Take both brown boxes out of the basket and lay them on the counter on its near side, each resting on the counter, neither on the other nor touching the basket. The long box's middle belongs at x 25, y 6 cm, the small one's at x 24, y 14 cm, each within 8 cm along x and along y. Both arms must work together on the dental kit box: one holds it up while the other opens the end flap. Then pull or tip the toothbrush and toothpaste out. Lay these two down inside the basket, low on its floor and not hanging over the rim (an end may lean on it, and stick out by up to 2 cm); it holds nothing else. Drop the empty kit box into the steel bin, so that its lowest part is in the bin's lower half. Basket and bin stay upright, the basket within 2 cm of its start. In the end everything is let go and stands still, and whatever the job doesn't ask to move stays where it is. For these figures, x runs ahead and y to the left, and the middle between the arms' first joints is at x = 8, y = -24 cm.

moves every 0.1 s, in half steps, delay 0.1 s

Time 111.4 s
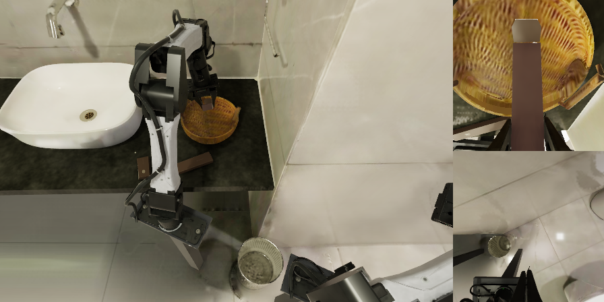C556 R602611290520588544591500459000 L486652397517598487598484510032

L501508508498508502490
L501510506498508502490
L501508504498506502490
L502504502
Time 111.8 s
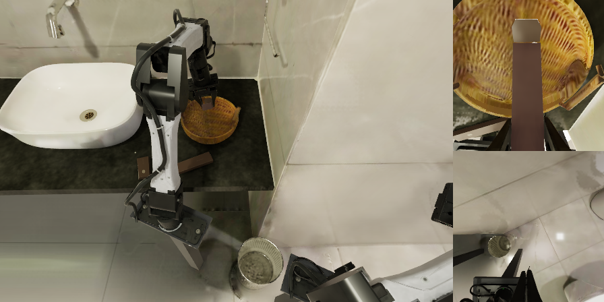C556 R602611290520588544591500459000 L486653398516598485599485508032

hold
hold
hold
hold
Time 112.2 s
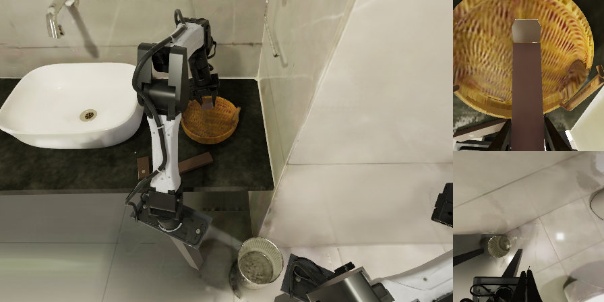C556 R602611290520588543591500459000 L487653398516598485599485507032

hold
L500500500500500500509
hold
hold
hold
